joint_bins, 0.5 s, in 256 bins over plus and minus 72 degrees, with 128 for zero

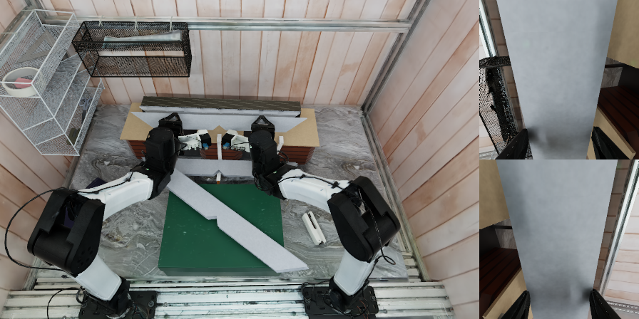R joints 36 102 61 28 38 -81, 465 -100 215, 98 -6 -19, 19 -2 98, 59. L joints -22 96 53 30 -19 86, 478 163 215, 98 -6 -20, -20 2 -98, 59. Camera -123 -11 898, 56 -2 -83, -2 -100 1

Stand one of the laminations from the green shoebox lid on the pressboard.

121 149 137 142 122 126 136 130 152 140 142 130 129 136
